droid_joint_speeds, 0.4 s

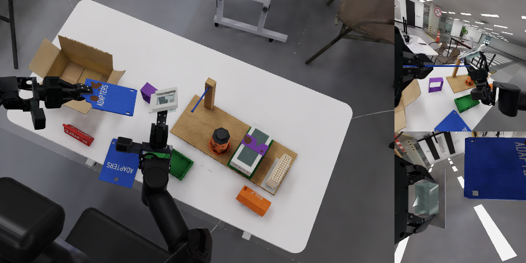R joints -30 -21 70 -82 36 29 -69, 498 -26 306, 69 19 70, -60 -40 70, 68. L joints -40 87 -63 -122 -1 -8 -6, 429 199 295, 61 -68 -41, -53 4 -85, 4. Camera 188 -314 1340, 27 15 -95, 49 -87 0

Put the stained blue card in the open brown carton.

[0.00, 0.00, 0.00, 0.00, 0.00, 0.00, 0.00, 0.74, -0.21, -0.20, 0.12, 0.59, -0.48, -0.61, -0.52, 1.00]
